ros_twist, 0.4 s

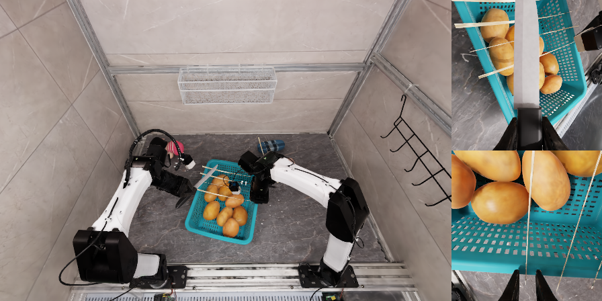R 254 -65 125, 0 4 -100, 99 -16 -1, 18. L 250 193 205, 11 -59 -80, -52 -72 46, 24. Camera -133 54 883, 65 1 -76, 0 -100 -1

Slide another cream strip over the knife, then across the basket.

right_twist: {linear: {x: 0.045, y: -0.043, z: 0.090}, angular: {x: 0.23, y: -0.11, z: -0.30}}
right_gripper: {position: 0.018}
left_twist: {linear: {x: 0.000, y: 0.000, z: 0.000}, angular: {x: 0.00, y: 0.00, z: 0.00}}
left_gripper: {position: 0.000}
